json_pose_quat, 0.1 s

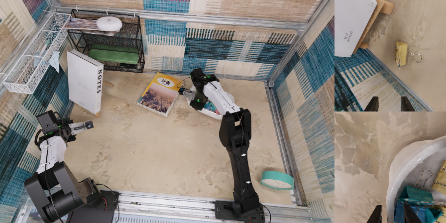R 483 -126 57, 16 0 -99, 90 -42 14, 24. L 283 466 117, 62 22 -75, -70 -26 -66, 25. Camera -99 0 928, 52 3 -85, 8 -100 1
{"right": {"position": [0.483, -0.126, 0.057], "rotation": [0.041, 0.840, 0.536, 0.067], "gripper": 0.024}, "left": {"position": [0.283, 0.466, 0.117], "rotation": [0.288, -0.765, 0.538, -0.206], "gripper": 0.025}}

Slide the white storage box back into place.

{"right": {"position": [0.482, -0.123, 0.068], "rotation": [0.034, 0.837, 0.541, 0.076]}, "left": {"position": [0.283, 0.466, 0.116], "rotation": [0.288, -0.765, 0.538, -0.205], "gripper": 0.026}}
